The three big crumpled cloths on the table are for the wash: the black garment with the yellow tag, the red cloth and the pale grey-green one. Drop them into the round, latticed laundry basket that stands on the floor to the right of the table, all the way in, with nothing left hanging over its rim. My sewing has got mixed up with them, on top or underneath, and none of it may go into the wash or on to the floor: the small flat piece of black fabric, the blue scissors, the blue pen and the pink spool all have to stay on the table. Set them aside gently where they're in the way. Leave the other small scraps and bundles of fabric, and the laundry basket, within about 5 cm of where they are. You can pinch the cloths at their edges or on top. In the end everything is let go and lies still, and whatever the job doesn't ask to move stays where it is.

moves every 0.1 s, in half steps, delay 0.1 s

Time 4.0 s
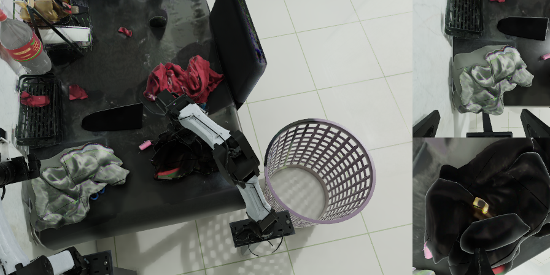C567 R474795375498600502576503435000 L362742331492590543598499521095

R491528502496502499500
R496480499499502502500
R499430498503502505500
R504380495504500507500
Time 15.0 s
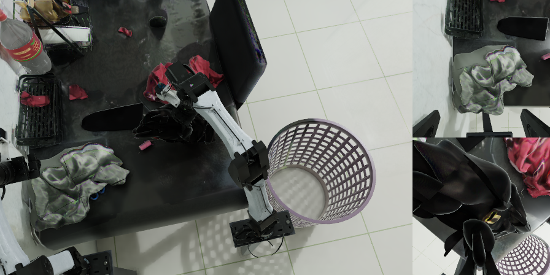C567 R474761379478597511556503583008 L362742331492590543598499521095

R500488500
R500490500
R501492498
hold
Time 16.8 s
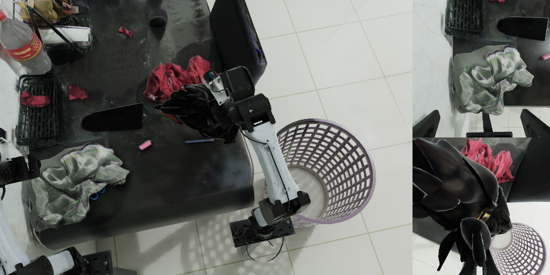C567 R508733373475585546583494555008 L362742331492590543598499521095

R667504532509578505492
R669508529507574504492
R668516522505570505492
R667522518503566505492
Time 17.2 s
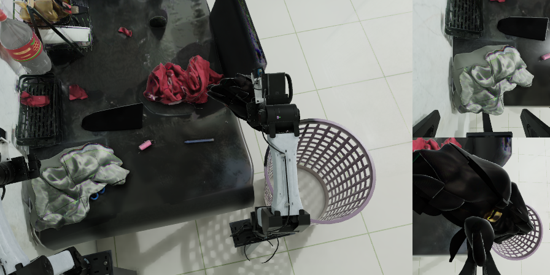C567 R533734374493585553598495521008 L362742331492590543598499521095

R668524514503564505492
R667524513505562505492
R667528518504562507492
R664548523502564509492
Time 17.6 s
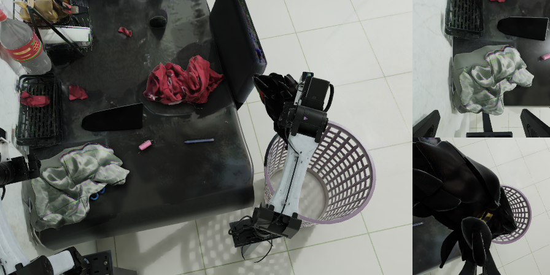C567 R561738371513586550598496482008 L362742331492590543598499521095

R665570527499568510492
R654592529499568510492
R647606525498568508493
R632626525499548504492
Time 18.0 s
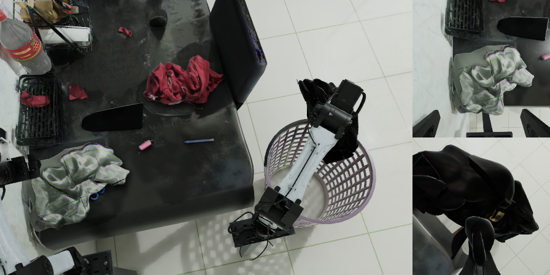C567 R585745369524588542586501449008 L362742331492590543598499521095

R626642525500530500492
R607660526501516498493
R591668530501508496493
R569672536504502495493
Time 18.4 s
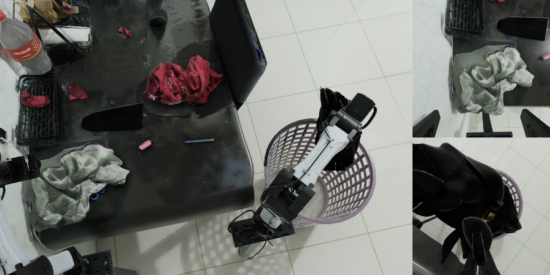C567 R600767368527591532573502431008 L362742331492590543598499521095

R556674537504500493493
R550676535504500493493
R549676534504500493493
R545660531506500493493
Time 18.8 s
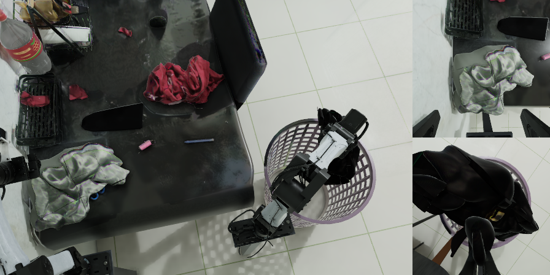C567 R605798369525593528571502430008 L362742331492590543598499521095

R542644528507500491493
R539612525507500491493
R535592522507500491493
R529570516504500493493
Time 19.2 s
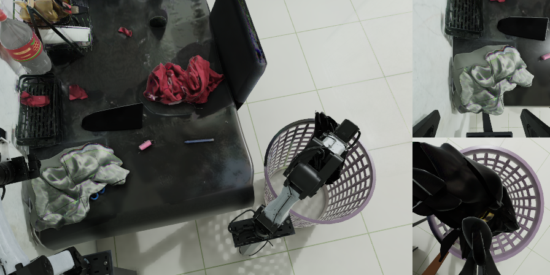C567 R607819371525593527571502429008 L362742331492590543598499521095

R523560508
R514548502
R509540496
R504536493
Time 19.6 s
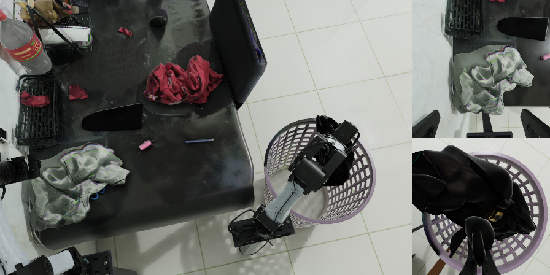C567 R610823374528591530571502429008 L362742331492590543598499521095

R503536490
R503538488
R501538488
R501534488
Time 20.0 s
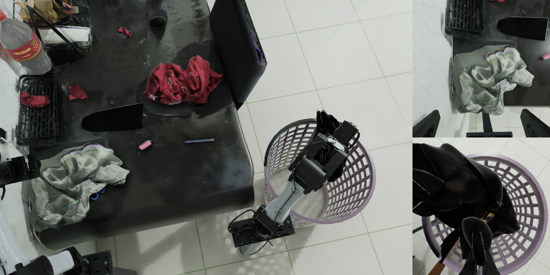C567 R611823374528591531571502429008 L362742331492590543598499521095

R500522492
R502506499
R503498503
R501496502
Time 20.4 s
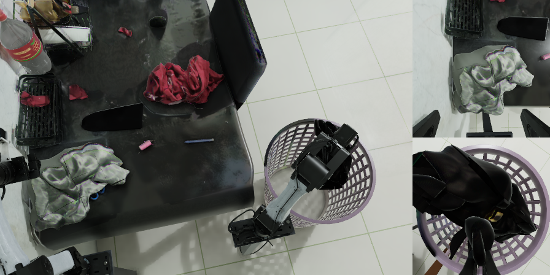C567 R610828372527592529571501429008 L362742331492590543598499521095

hold
hold
hold
hold
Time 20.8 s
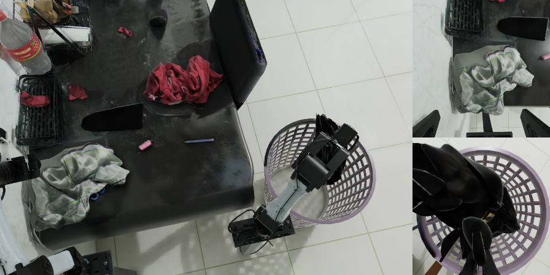C567 R611828372527592529571501429008 L362742331492590543598499521095

hold
hold
hold
hold
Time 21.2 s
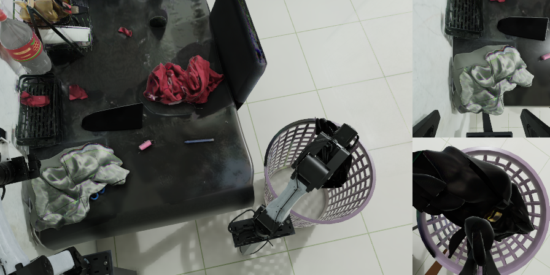C567 R611828372527592529571501429008 L362742331492590543598499521095

hold
hold
hold
hold
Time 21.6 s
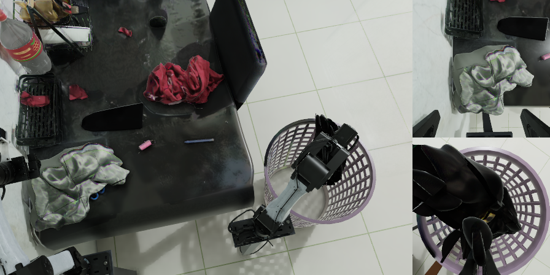C567 R611828372527592529571501429008 L362742331492590543598499521095

hold
hold
hold
hold
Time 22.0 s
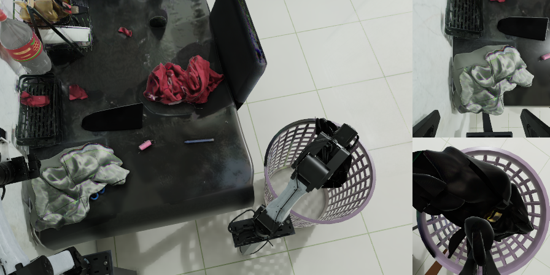C567 R611828372527592529571501429008 L362742331492590543598499521095

hold
hold
hold
hold
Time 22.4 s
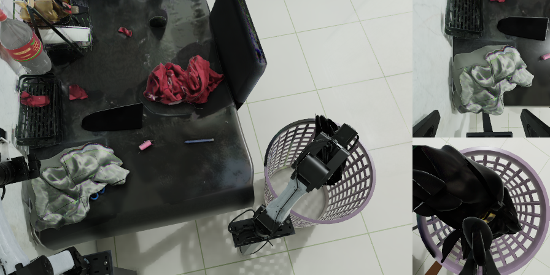C567 R611828372527592529571501429008 L362742331492590543598499521095

hold
hold
hold
hold
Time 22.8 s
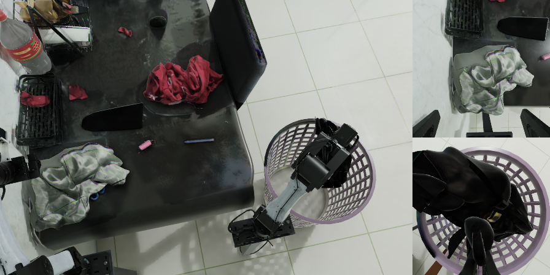C567 R611828372527592529571501429008 L362742331492590543598499521095

hold
hold
hold
hold
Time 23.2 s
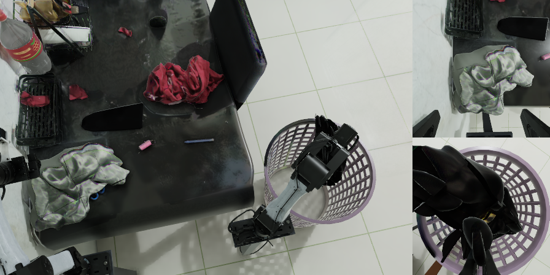C567 R610828372527592529571501429008 L362742331492590543598499521095

hold
hold
hold
hold
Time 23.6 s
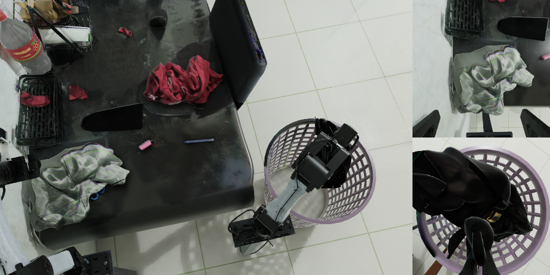C567 R610828372527592529571501429008 L362742331492590543598499521095

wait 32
R500484500500496500540
R498468499501492498540
R492432498501482496540
R480420490496472499524
R449404484491460502517
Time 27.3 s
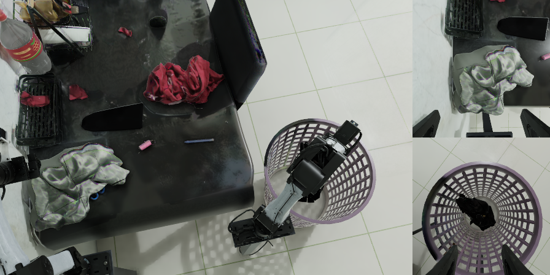C567 R612817375532588535574500432059 L362742331492590543598499521095

R426394483489450503506
R391402490489444501500
R361418499487442501500
R331452504484440504500
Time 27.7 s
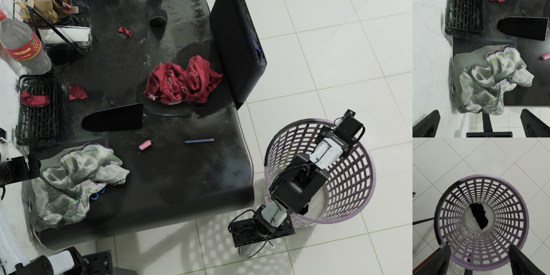C567 R606798374531585542584496446070 L362742331492590543598499521095

R316484496482444505500
R315506486478450506500
R320510483476454504500
R331504488479458500500
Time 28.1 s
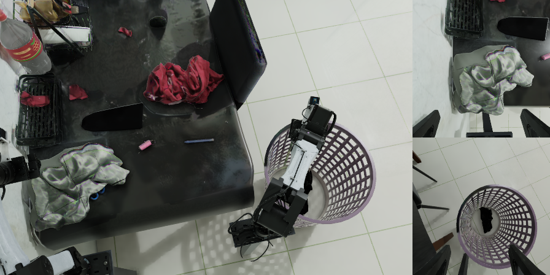C567 R575783379519582554597491479070 L362742331492590543598499521095

R341500489480462497500
R350502495479466494500
R355500505479468492500
R363490528484468489500
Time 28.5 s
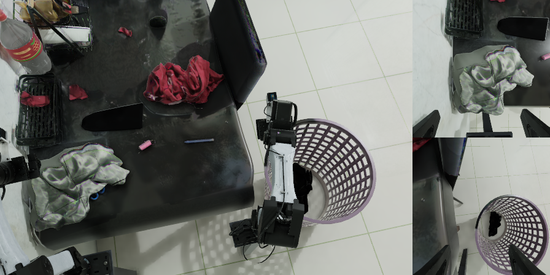C567 R549778381507582557599488505070 L362742331492590543598499521095

R369484551489468487500
R376498571485468486500
R380508581486466484500
R388514595486464482500
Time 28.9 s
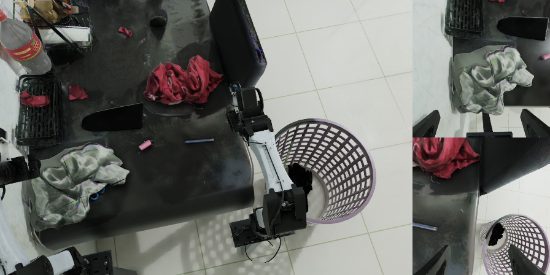C567 R520771390495581558593484532070 L362742331492590543598499521095

R392518605489462480500
R397524616489458478500
R398532621489456478500
R398540619488454478500
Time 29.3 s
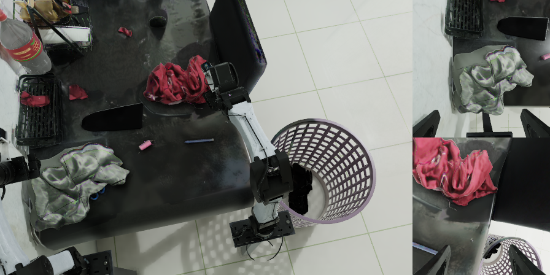C567 R502766409488580558584478549070 L362742331492590543598499521095

R395546616486452477500
R399580607483450479500
R405618594481450478500
R435666553474464480500
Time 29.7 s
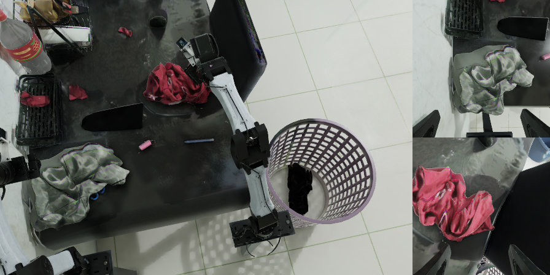C567 R485763433480577560571469563070 L362742331492590543598499521095

R459694522474476482500
R480688497473486486500
R482668503484490491500
R482652514490494497500
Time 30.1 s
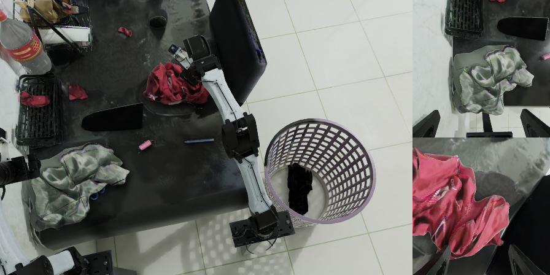C567 R480781437480583552562469573070 L362742331492590543598499521095

R482650514490494497500
R482644514492496498500
R482642512492496498500
R486642506490496497500
